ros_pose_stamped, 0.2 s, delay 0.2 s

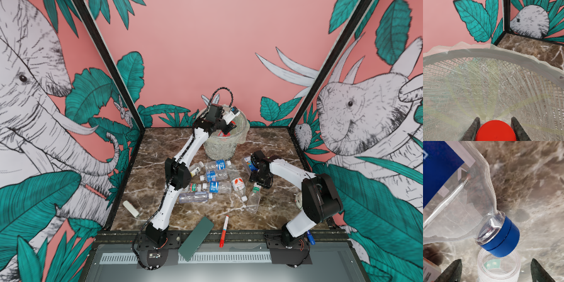R 264 -208 42, 0 0 -100, -40 -91 0, 66. L 536 -70 256, 48 -72 -50, -86 -50 -10, 28. Camera -101 61 890, 63 -1 -78, -1 -100 0
right_pose: {position: {x: 0.2642, y: -0.2083, z: 0.0418}, orientation: {x: 0.978, y: -0.207, z: 0.001, w: 0.000}}
right_gripper: {position: 0.0660}
left_pose: {position: {x: 0.5357, y: -0.0697, z: 0.2563}, orientation: {x: 0.737, y: -0.453, z: 0.455, w: 0.211}}
left_gripper: {position: 0.0282}

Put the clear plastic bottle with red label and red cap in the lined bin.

right_pose: {position: {x: 0.2561, y: -0.2102, z: 0.0249}, orientation: {x: 0.978, y: -0.207, z: -0.014, w: 0.007}}
right_gripper: {position: 0.0650}
left_pose: {position: {x: 0.5294, y: -0.0734, z: 0.2318}, orientation: {x: 0.745, y: -0.469, z: 0.425, w: 0.208}}
left_gripper: {position: 0.0232}
